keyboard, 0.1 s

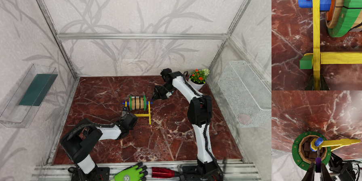R 124 780 557, -57 82 -8, 34 15 -93, 10. L -61 863 435, -1 72 69, 100 -1 2, 10. Camera 885, 0 78 63, 100 -1 0

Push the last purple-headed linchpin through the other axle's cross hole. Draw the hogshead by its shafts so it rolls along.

R> x7 L> x6
